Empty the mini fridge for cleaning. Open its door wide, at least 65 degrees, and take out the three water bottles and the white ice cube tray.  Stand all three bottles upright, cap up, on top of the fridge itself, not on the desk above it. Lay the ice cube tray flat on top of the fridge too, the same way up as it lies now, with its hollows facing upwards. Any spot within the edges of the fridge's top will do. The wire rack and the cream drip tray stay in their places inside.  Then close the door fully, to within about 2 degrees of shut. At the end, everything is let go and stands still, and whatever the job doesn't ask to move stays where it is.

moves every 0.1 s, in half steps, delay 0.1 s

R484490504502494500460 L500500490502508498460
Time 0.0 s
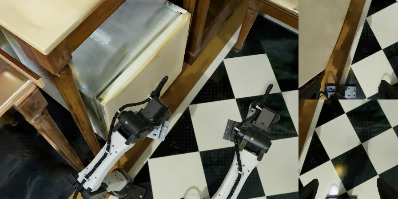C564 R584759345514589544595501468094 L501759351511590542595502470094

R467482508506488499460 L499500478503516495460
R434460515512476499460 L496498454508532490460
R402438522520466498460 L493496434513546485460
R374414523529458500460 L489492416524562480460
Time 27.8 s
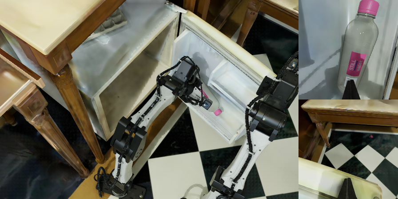C564 R606717373545551573585499448000 L549783398557575533447564445000

R474642485447494537500 L493568469493508506500
R474644485447494537500 L504564483497508503500
R474646485447494537500 L508540488500508500500
R474644485447494537500 L502532483497506503500
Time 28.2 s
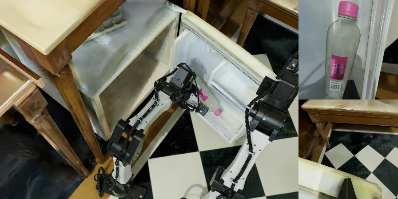C564 R606717373545551573585499448000 L548790397557575533447564445000

R474642485447494537500 L508530488493506506500
R474642485447494537500 L517530494491506506500
R474644485447494537500 L515528495491506506500
R474646485447494537500 L511528493491506506500
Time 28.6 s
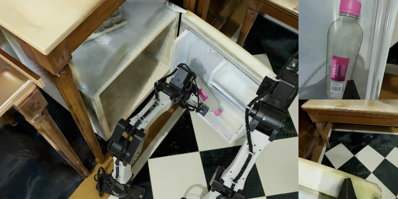C564 R606717373545551573585499448000 L549791398557575533447565445000

R474644485447494537500 L506522488493506506500
R474644485447494537500 L505522487493506506500
R474642485447494537500 L505522487493506506500
R474644485447494537500 L505520487493506506500
R474644485447494537500 L503520487493504506500
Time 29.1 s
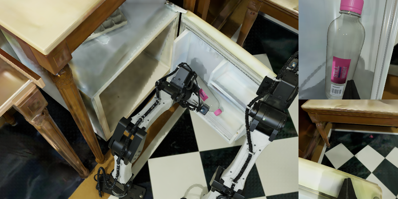C564 R606717373545551573585499448000 L549791399557575533446565446000

R474644485447494537500 L503520485493504504500
R474642485447494537500 L500516484493504504500
R474644485447494537500 L499516486493502504500
R474644485447494537500 L499516486493502504500
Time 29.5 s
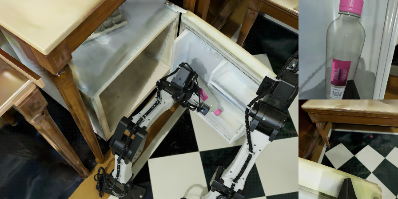C564 R606717373545551573585499448000 L550791399557575532445564447000

R474644485447494537500 L497514488493500504500
R474644485447494537500 L496512491493500504500
R474644485447494537500 L504512499495500503500
R474642485447494537500 L512512509495500503500
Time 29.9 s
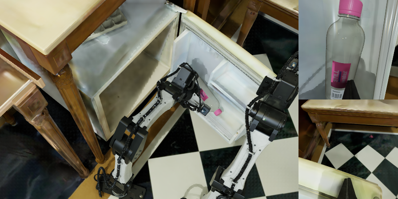C564 R606717373545551573585499448000 L551792398557576531445564447000

R474642485447494537500 L510510508
R474644485447494537500 L506506507
R474646485447494537500 L499484504498496502500
R474646485447494537500 L499468504497496503500
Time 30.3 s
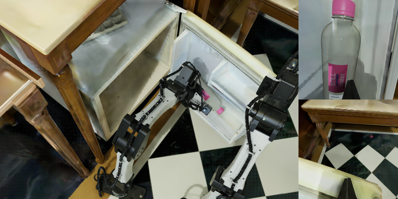C564 R606717373545551573585499448000 L552793399556577529443562446000

R474644485447494537500 L501454506494496508500
R474642485447494537500 L503444512494494510500
R474642485447494537500 L508448519497492513500
R474644485447494537500 L506462519498490517500
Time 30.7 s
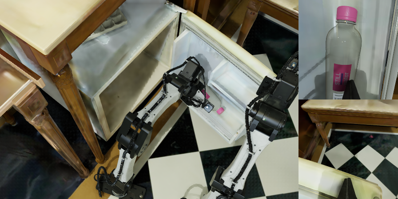C564 R606717373545551573585499448000 L554788399552582522439554442000

R474646485445494537500 L500480518498490519500
R474644485447494537500 L496488519500488518500
R474644485447494537500 L490486519503490514540
R474646485447494537500 L490480519508490506540
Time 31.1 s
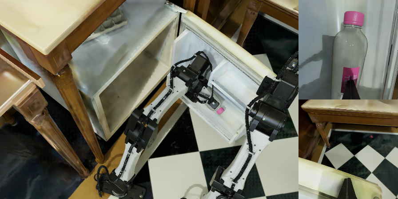C564 R606717373545551573585499448000 L556788399544588518435545438015

R474644485447494537500 L490480521511492502540
R474644485447494537500 L495478524512492499531
R474642485447494537500 L498476525514492499522
R474642485447494537500 L495478524512492499508
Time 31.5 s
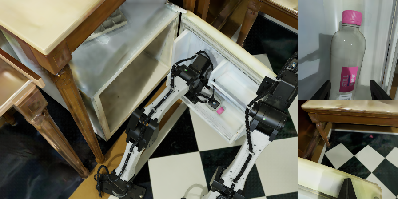C564 R606717373545551573585499448000 L556788399543588519435545438069

R474644485447494537500 L494484518510492500500
R474646485447494537500 L495484515508494498500
R474644485447494537500 L497486513508496498500
R474644485447494537500 L498486509506498499500
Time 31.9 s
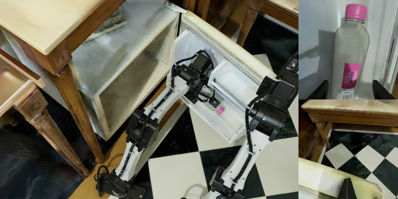C564 R606717373545551573585499448000 L555788400541589521436545437069

R474644485447494537500 L499486506
R474642485447494537500 L503486503
R474642485447494537500 L502486502
R474644485447494537500 L504486501
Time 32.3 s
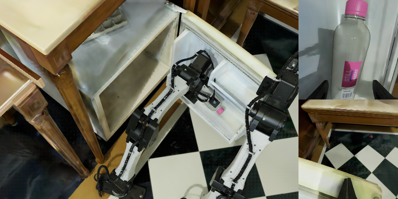C564 R606717373545551573585499448000 L555788401540589522436545437069

R474646485447494537500 L502486502
R474644485447494537500 L504486501
R474644485447494537500 L504488499
R474644485447494537500 L502490500
R474644485447494537500 L502492500
R474642485447494537500 L502492500
R474642485447494537500 L502494500
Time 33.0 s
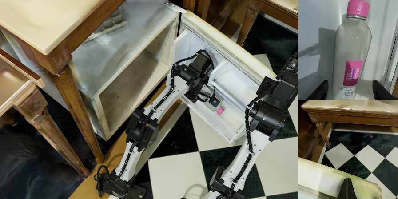C564 R606717373545551573585499448000 L555787401541588523436546438069

R474644485447494537500 L502496500
R474646485445494537500
R474646485447494537500
R474644485447494537500
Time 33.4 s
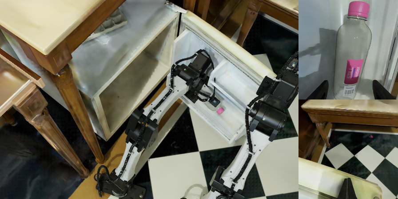C564 R607717373545551573585499448000 L555786401541588524437546438069

R474644485447494537500
R474642485447494537500
R474642485447494537500
R474644485447494537500
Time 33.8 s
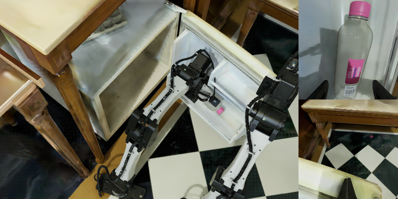C564 R607717373545551573585499448000 L555786401542588524437547438069

R474646485445494537500
R474644485447494537500 L500516508495500503500
R474644485447494537500 L498528519491500506500
R474646485445494537500 L503540524492500508500
R474644485447494537500 L503568524486500511500
R474646485447494537500 L501592514483500514500
R474646485447494537500 L503594512485500514500
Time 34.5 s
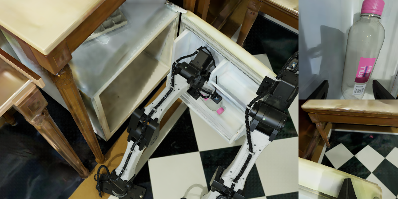C564 R607717374545551573585499448000 L557787405543587524438548438069

R474644485447494537500 L506582509488500511500
R474644483447494537500 L509578510492500508500
R474642483447494537500 L508576508492500508494
R474642483447494537500 L505576505490500510494
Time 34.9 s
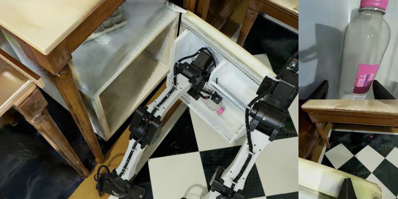C564 R607717374545551573585499448000 L558790405542588524437547438067

R474644483447494537500 L506572509492500508494
R474644483447494537500 L507570511492500508500
R474642483447494537500 L507572511492500508500
R474644483447494537500 L509572510492500508500
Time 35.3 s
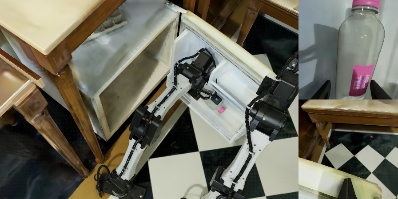C564 R607717374545551573585499448000 L558791405541588523437546438062

R474642483447494537500 L509570510494500508500
R474642483447494537500 L507568511494500508500
R474644483447494537500 L507566511494500508500
R474644485447494537500 L505564511494500508500
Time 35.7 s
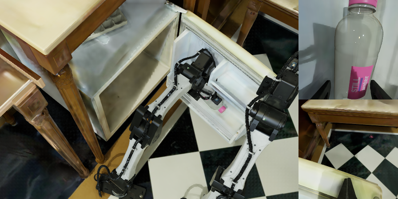C564 R607717374545551573585499448000 L558792406541588523437546438062

R474642483447494537500 L504562509494500508500
R474642483447494537500 L502554508494500508500
R474644483447494537500 L498534502495500505500
R474644483447494537500 L496520499
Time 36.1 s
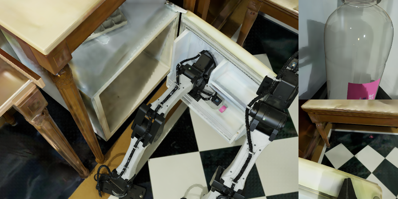C564 R607717374545551573585499448000 L559797407540589522436544437061

R474642483447494537500 L496518499497500505460
R472644484447494537500 L497516497497500505460
R474642483447494537500 L495514497497500505460
R474644483447494537500 L495514497497500505460
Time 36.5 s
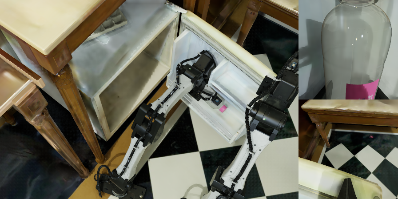C564 R607717374545551573585499448000 L559798407540589521436544437056

R472642484447494537500 L495514497497500505460
R474644483447494537500 L495514497497500503460
R474642483447494537500 L495514497
R474644483447494537500 L495514497
R472642484447494537500 L495514497
R472644484447494537500 L495514497
R474644483447494537500 L497514497
R474642483447494537500 L497514495
R472644484447494537500 L497514495
R472644484447494537500 L497514495
R474644483447494537500 L494484493500500500490
R472644484447494537500 L492454492503500497490
R472642484447494537500 L487418487505500495490
R474644483447494537500 L483384479508500492490
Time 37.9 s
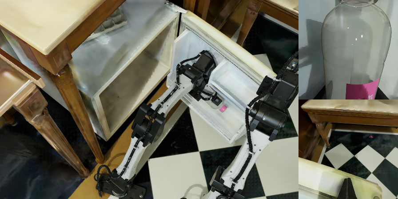C564 R607717374545551573585499448000 L559798407540589521436544437056

R474644483447494537500 L475358473512502489490
R474644483447494537500 L473338471517504484490
R474644483447494537500 L464338469519504483490
R474642483447494537500 L455338463517504484490
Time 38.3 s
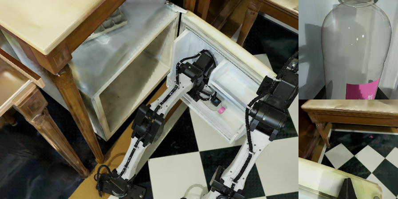C564 R607717374545551573585499448000 L556795404536592517434538436056

R472642484447494537500 L441334456517504484490
R474644483447494537500 L433336450515504484490
R474644483447494537500 L427342441513504485490
R472642484447494537500 L423352433511506485490
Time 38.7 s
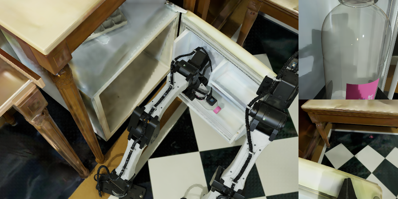C564 R607717374545551573585499448000 L548786401535592518434538436056

R477626487454494533500 L410356418509504486490
R479606488462494529500 L393358401507502486490
R485566497476496520500 L378346388508494482490
R491528504492496510500 L378332386513490477490
